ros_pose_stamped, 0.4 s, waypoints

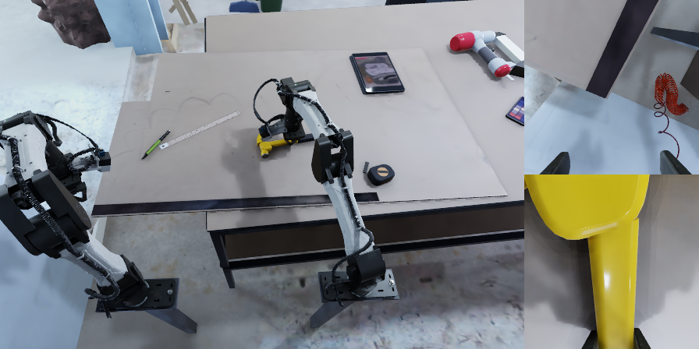R 511 -157 24, 7 2 -100, 98 18 7, 23. L 251 454 160, -1 -1 -100, -89 -46 1, 64. Camera -190 -22 888, 54 -3 -84, -4 -100 1
right_pose: {position: {x: 0.5107, y: -0.1568, z: 0.0236}, orientation: {x: 0.640, y: 0.767, z: 0.027, w: 0.020}}
right_gripper: {position: 0.0229}
left_pose: {position: {x: 0.2506, y: 0.4537, z: 0.1604}, orientation: {x: 0.855, y: -0.519, z: -0.001, w: 0.007}}
left_gripper: {position: 0.0637}

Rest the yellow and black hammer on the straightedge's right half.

right_pose: {position: {x: 0.5112, y: -0.1558, z: 0.0658}, orientation: {x: 0.639, y: 0.766, z: 0.054, w: 0.035}}
right_gripper: {position: 0.0127}
left_pose: {position: {x: 0.2508, y: 0.4537, z: 0.1603}, orientation: {x: 0.855, y: -0.519, z: -0.001, w: 0.007}}
